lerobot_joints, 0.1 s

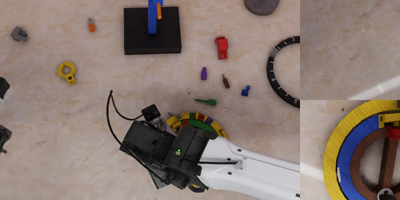R joints 64 94 63 -52 13 35, 173 -51 88, 26 0 -96, 44 -89 12, 66. L joints 4 54 51 -65 12 27, 201 286 172, 38 -18 -91, -41 -91 0, 11. Camera -6 -1 845, 39 0 -92, 0 -100 0
{"right_j1.pos": 63.7, "right_j2.pos": 93.9, "right_j3.pos": 62.7, "right_j4.pos": -51.8, "right_j5.pos": 13.5, "right_j6.pos": 34.7, "right_grip.pos": 70, "left_j1.pos": 4.1, "left_j2.pos": 53.6, "left_j3.pos": 51.1, "left_j4.pos": -65.4, "left_j5.pos": 12.2, "left_j6.pos": 26.7, "left_grip.pos": 12}

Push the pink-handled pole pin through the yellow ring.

{"right_j1.pos": 59.7, "right_j2.pos": 97.6, "right_j3.pos": 67.6, "right_j4.pos": -56.9, "right_j5.pos": 4.8, "right_j6.pos": 28.4, "right_grip.pos": 70, "left_j1.pos": 4.1, "left_j2.pos": 53.6, "left_j3.pos": 51.1, "left_j4.pos": -65.4, "left_j5.pos": 12.2, "left_j6.pos": 26.7, "left_grip.pos": 0}
